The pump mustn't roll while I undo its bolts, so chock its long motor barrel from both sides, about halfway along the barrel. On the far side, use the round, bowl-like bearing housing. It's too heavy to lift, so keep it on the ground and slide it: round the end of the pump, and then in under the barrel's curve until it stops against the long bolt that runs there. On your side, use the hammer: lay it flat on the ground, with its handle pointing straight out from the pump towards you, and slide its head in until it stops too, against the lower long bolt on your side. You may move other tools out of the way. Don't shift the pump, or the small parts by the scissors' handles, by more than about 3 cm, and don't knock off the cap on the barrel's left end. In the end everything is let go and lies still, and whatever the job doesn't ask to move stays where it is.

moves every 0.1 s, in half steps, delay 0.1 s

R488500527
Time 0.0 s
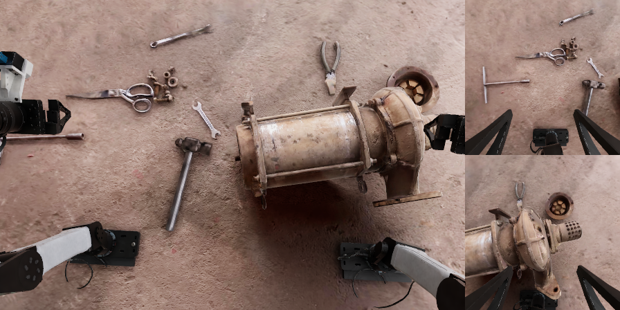C576 R606648299500589545600502495095 L395649310503591542600499495095

R474502554503500499500
R475500557
R473496567507502498492
R476488572509504499492
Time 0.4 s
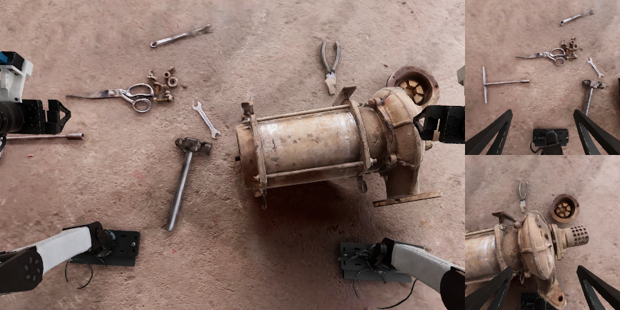C576 R602650307499590544600502497090 L395649310503591542600499495095

R469484584510504497495
R476488566507504498500
R478492565507504498495
R476492566507504498495
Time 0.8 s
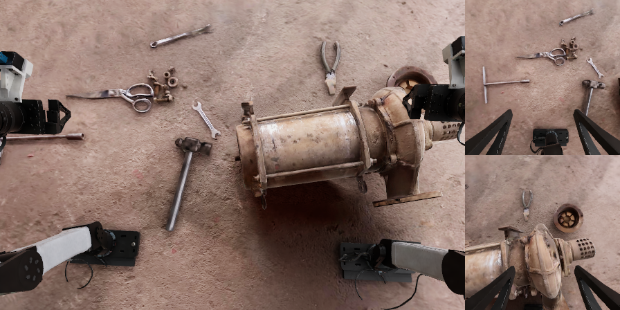C576 R597650318499589546600502498085 L395649310503591542600499495095

R468488582510504497500
R475492563507504498500
R477496564507504498494
R476494566507504498494
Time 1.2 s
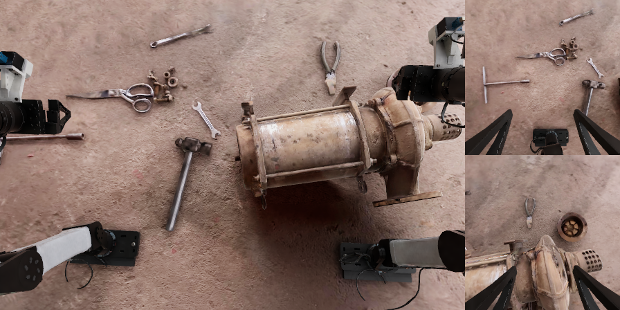C576 R592650328500588547600501498080 L395649310503591542600499495095

R466492581507502498500
R473498562505502498500
R476510559503504499494
R474516559503504499494
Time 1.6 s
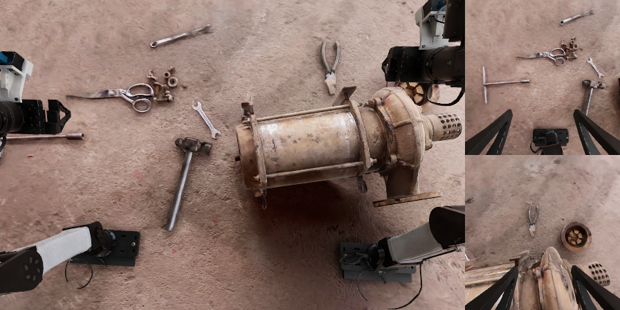C576 R587651339500587549600500499075 L395649310503591542600499495095

R468516576
R464534576501502498500
R467546573
R472550564
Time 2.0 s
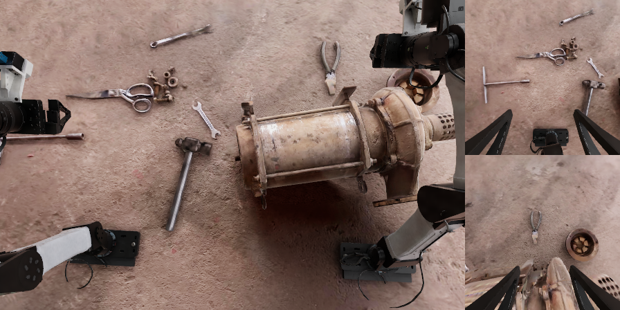C576 R582656349500588548600500499073 L395649310503591542600499495095

R474554559499502497493
R477558558501502498493
R477564556499502497500
R480574548498502499500
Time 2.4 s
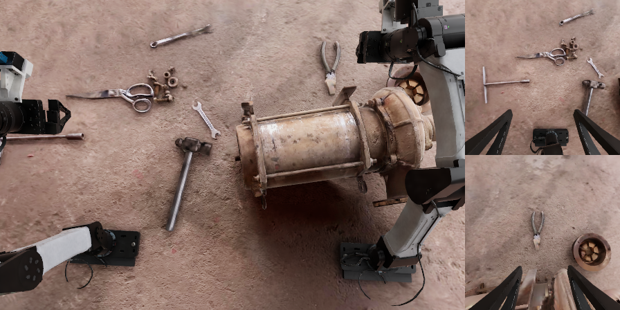C576 R578668358501589546600499499067 L395649310503591542600499495095

R483584541496502499500
R483590534494502500500
R487566525
R486570527496502499494
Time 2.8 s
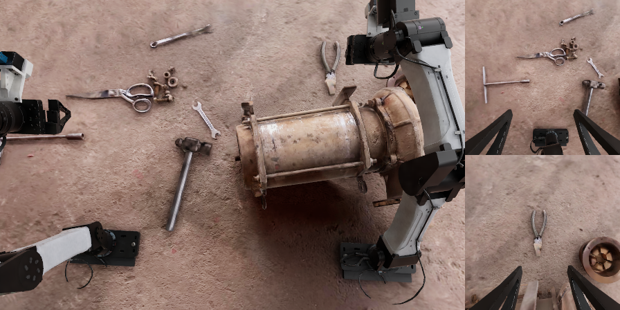C576 R577679362501590543600499499066 L395649310503591542600499495095

R487576525494502500494
R484590526492502499500
R487578519492502499500
R488580515492500499500
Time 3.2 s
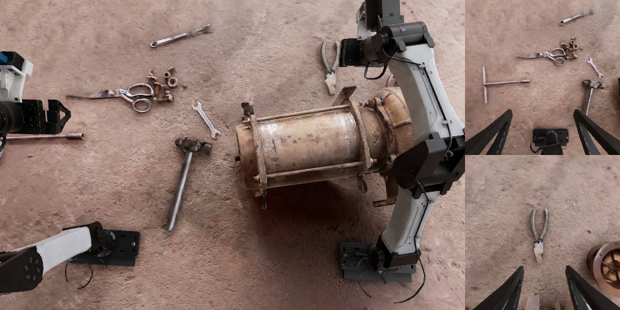C576 R576689365501592540600499499062 L395649310503591542600499495095

R488568515494500500500
R487566519
R486568514494500500500
R486560510494500500500
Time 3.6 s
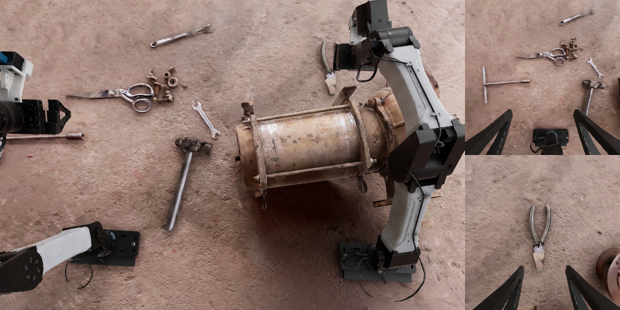C576 R575698367501592538600499499062 L395649310503591542600499495095

R489550507494500500500
R490542505
R490538505
R490536503494502500500
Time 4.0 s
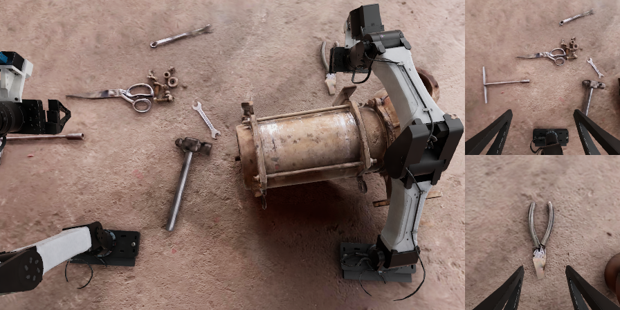C576 R574701368501593538600499499062 L395649310503591542600499495095

R490540503494502500500
R489540500494500500500
R490532503
R490522503
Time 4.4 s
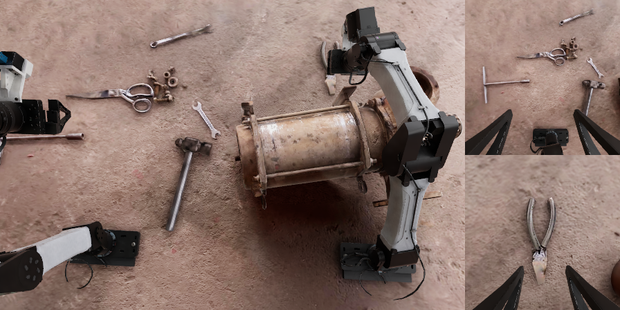C576 R574705368502593536600499499062 L395649310503591542600499495095

R491520501
R492522499
R492522497494500500500
R493522495494500500500
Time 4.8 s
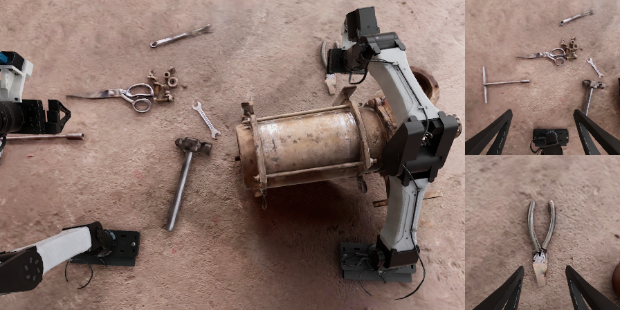C576 R574705369501593537600499499062 L395649310503591542600499495095

R492520497494500500500
R492514497
R492512497
R491512495
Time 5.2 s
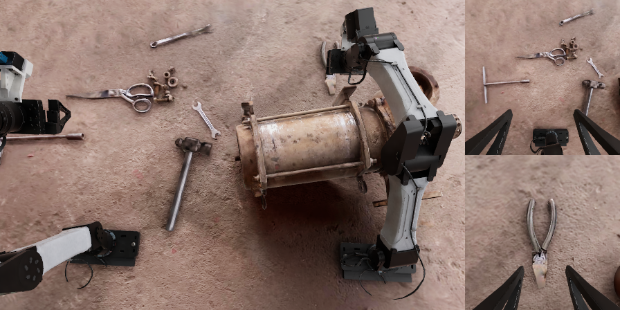C576 R574706369502593536600499499062 L395649310503591542600499495095

R491512495
R493512495
R495510496
R497510497
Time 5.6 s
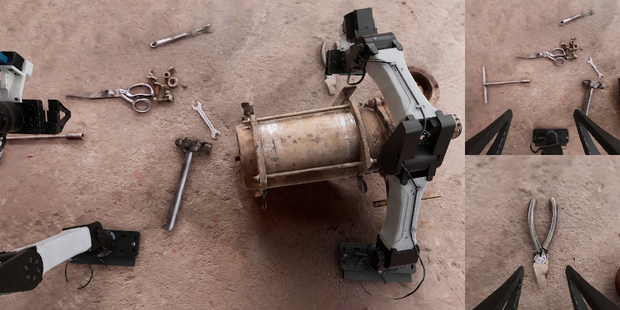C576 R573707369502594535600499499062 L395649310503591542600499495095

R497508497
R497508497
R497508497
R497508497
R497508497
R496508499
R496506499
R496502499
hold
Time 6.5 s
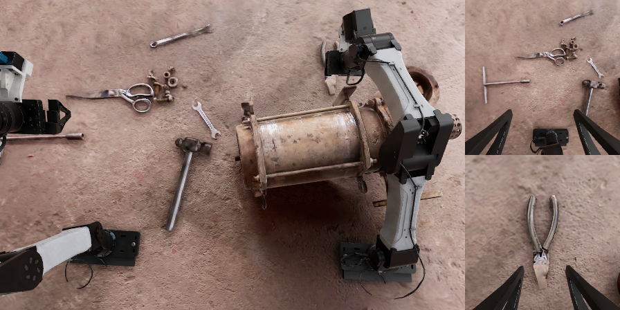C576 R573708369502594534600499499062 L395649310503591542600499495095

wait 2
R494524500
R491550501
R491566501
R494572500
R497560503
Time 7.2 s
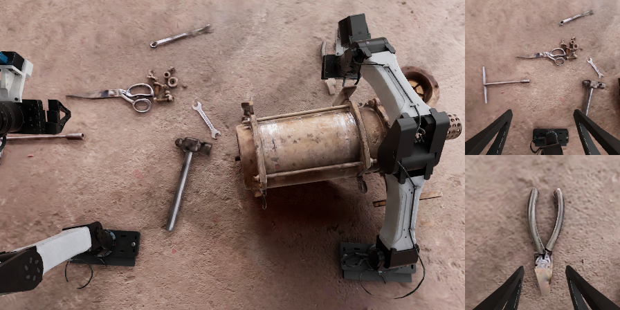C576 R572715368501594533600499499062 L395649310503591542600499495095

R500546506
R499526508504502500460
R500516506504502500460
R501512503502502501460
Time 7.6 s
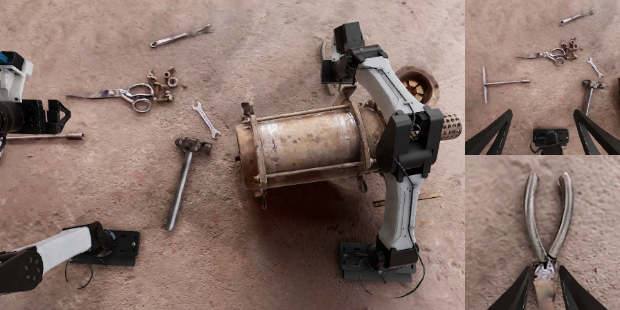C576 R571719368502594534600499498033 L395649310503591542600499495095

R501512503502502501468
R501512503502502501468
R501512503502500501468
R501490503
R501466503504502500490
R501440503
R501416503506502500490
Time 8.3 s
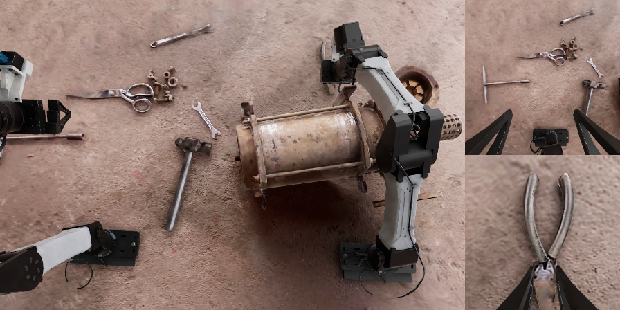C576 R571719368502595533600499498033 L395649310503591542600499495095

R502402507508500501490
R501396515515500501490
R501410515515500501490
R501426515515500501490
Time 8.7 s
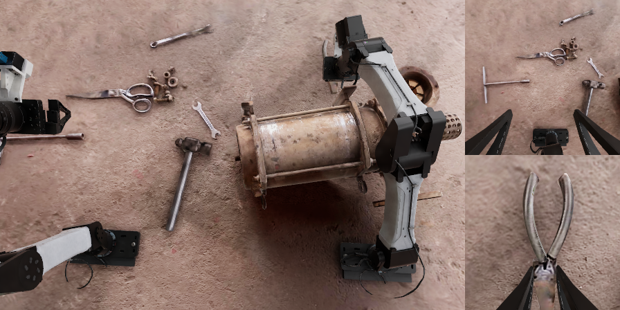C576 R571713367502595530600498498033 L395649310503591542600499495095

R501434515515500501490
R499436519516500502490
R501436522519500501490
R500436523521500501490
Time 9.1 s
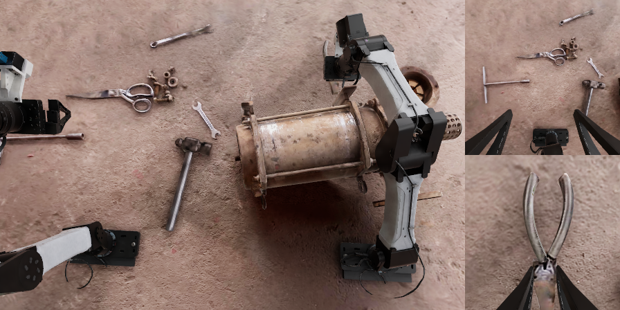C576 R572712366503596528600498498033 L395649310503591542600499495095

R500438523521500501490
R500438523521500501490
R500438523521500501490
R500436523521500501490
R500438523521500501490
R499438521518500502490
R499442519516500502490
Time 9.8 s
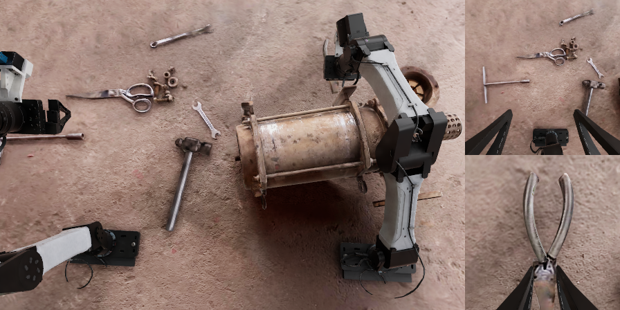C576 R571712366502595530600498498033 L395649310503591542600499495095

R499442519516500502490
R500442517516500502490
R500442517516500502490
R500442517516500502490
R499442519516500502490
R499442519516500502490
R500446517516500502490
R500454517515500501490
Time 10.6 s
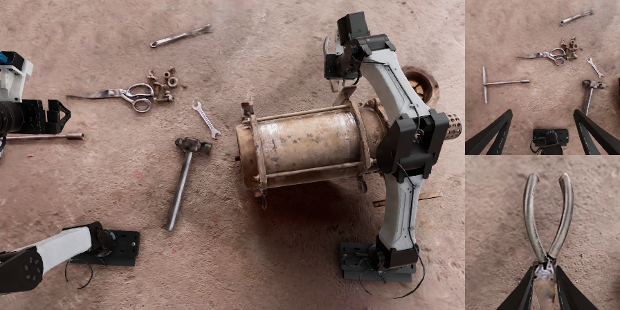C576 R571709367502595531600499498033 L395649310503591542600499495095

R501458515513500500490
R501462513513500500490
R501464513511500500490
R501464513511500500490
R501464513511500500490
R501464513511500500490
R501464513511500500490
R501464513511500500490
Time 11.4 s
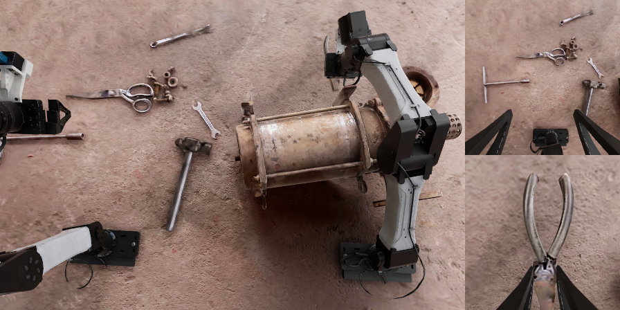C576 R571709367502595532600499498033 L395649310503591542600499495095

R501468513511500500490
R500476511508500501490
R501488509
R500500506
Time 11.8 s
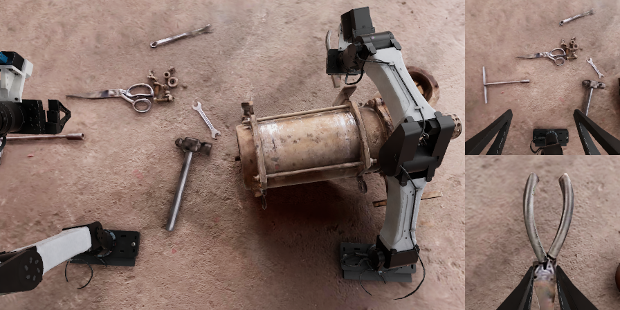C576 R571704368502593536600499498033 L395649310503591542600499495095

R500504504
R500504504
R500504504
R500504504
R500504504
R500504504
R500504504
R500504504
R501506503
R502508501
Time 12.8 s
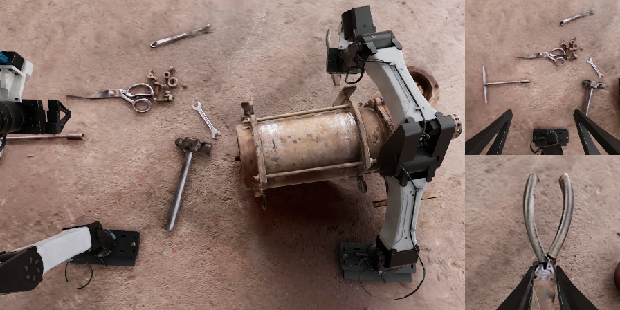C576 R571703369501593537600499498033 L395649310503591542600499495095

R500510500
R501510498
R530488500501506498490
R559468502503510499490
R581462500504514500490
R603456497504518500490
R605458492504520500490
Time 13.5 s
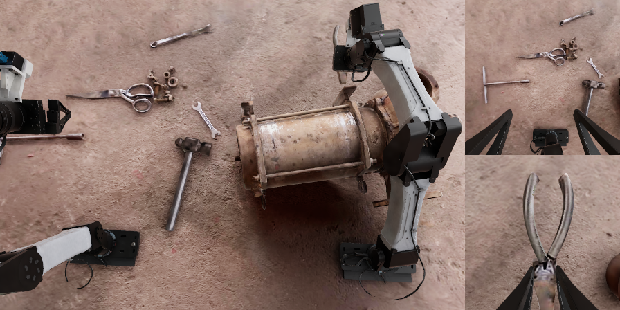C576 R580699370504592539600500492033 L395649310503591542600499495095

R573478486501514498490
R565500479494512498490
R568518476492512499490
R579526476489516500490
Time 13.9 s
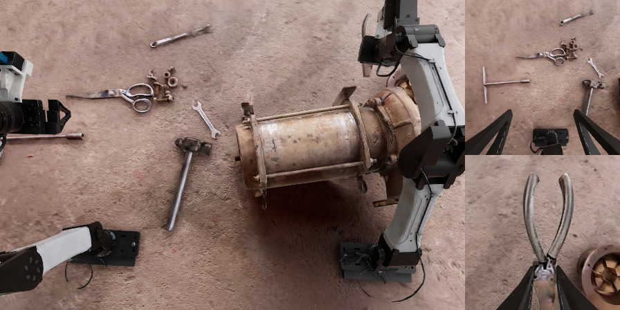C576 R594694370508591542598499482033 L395649310503591542600499495095

R568522476491514501490
R576514479494516500490
R575514476496516500490
R582512475496518500490
